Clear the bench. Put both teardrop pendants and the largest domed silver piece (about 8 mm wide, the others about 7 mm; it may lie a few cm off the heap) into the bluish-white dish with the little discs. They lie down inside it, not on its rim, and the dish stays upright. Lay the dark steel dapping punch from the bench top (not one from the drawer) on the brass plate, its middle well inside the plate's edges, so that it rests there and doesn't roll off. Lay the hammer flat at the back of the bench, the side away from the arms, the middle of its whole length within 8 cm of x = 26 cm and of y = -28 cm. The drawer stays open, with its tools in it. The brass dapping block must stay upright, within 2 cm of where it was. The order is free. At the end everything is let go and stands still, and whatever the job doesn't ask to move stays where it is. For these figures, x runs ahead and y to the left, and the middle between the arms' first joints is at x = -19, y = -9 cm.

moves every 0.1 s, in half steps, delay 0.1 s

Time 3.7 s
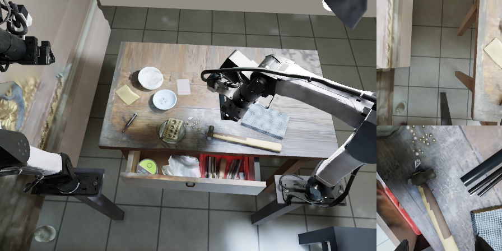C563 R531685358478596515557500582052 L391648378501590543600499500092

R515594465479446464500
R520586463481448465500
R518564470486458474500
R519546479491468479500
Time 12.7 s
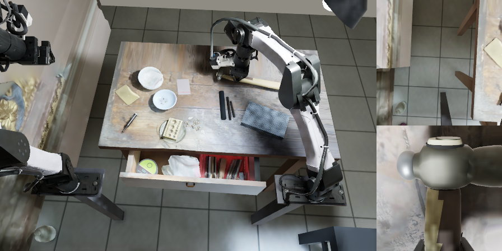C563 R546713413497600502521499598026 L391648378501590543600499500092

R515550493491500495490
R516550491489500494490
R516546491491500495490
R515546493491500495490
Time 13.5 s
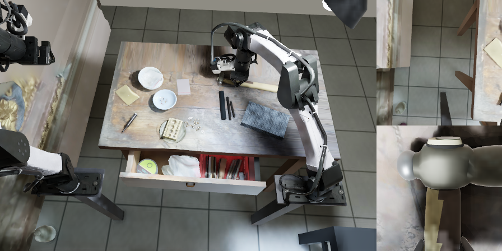C563 R548719412499600498521502598026 L391648378501590543600499500092

hold
hold
hold
R498502499500500500514 L518506496500506500500
R498500499500500500511 L536514494500510500500
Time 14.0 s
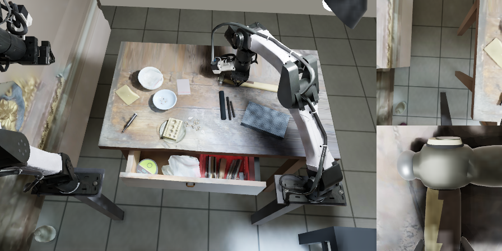C563 R548719412499600498521502598026 L392648378501590543600499500092

R499500497500500500523 L562524489498518499492
R498500499500500500513 L578524485502522501492
R499488497500500500507 L598528479502526501489
R499476497 L609534477502528501492
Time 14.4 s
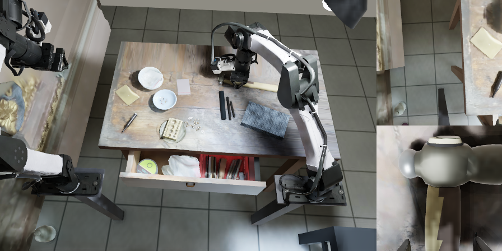C563 R548719412499600498520502598049 L403653377507592539599498487083

R497452501 L615540477500530500489
R495426509 L615542477499528502492
R507406505510508508500 L614542477499528502489
R522400493508514512500 L614542477499528502492
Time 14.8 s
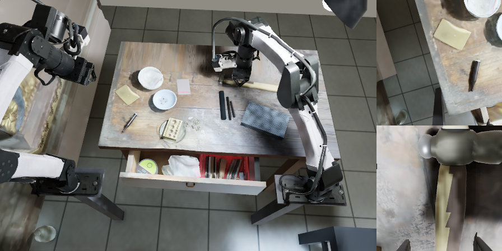C563 R549713411500600496520504598049 L424660373515592536594499465069

R558406464510530519500 L613546478499528502489
R581398449515542527500 L617552480497528503492
R594402437520550531500 L617556480496528505489
R594416431518550530500 L617554480496530505492
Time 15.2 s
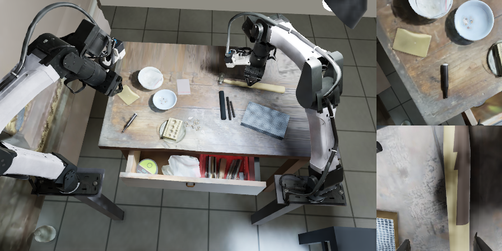C563 R560704405493600499533503594049 L445668369521592532584499446055

R586436432515548529500 L617554480496530505489
R578448435514544526500 L617552480497532503492
R562454449514538525500 L621548479499532504489
R549456456516532521500 L623540480499534502492
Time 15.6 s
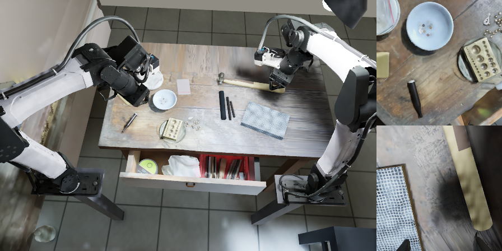C563 R578696393482598509555502583049 L465678365523594524572499431040

R530462471513524518500 L625530485501534498490
R519468479510518514500 L622524488501534496493
R505476491509510510500 L607518489502530494493
R497480497508506507500 L594512488502528494495
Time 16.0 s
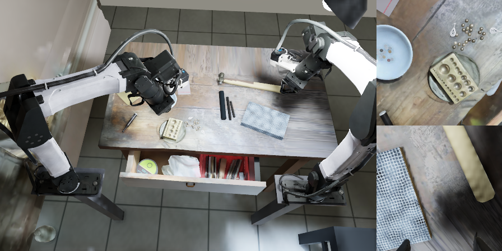C563 R585693388477596515565503576049 L483687362524595518559501420028

R494480500509504505500 L572502491502522494500
R495478502509504505500 L558496494503518493500
R496478500509504505500 L540492496501512492500
R495478502509504505500 L530488499501510492500
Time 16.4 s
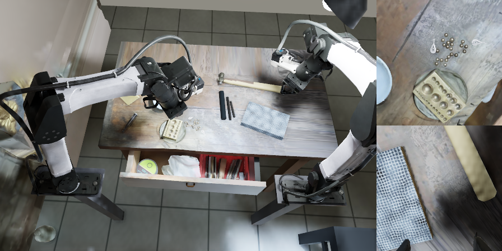C563 R585693388477596516565504576049 L491690360524596516552501414024

R497482501507504503500 L526486499501508492500
R497490501 L523486500501506492500
L523486500501506492500
L523486500501506492500
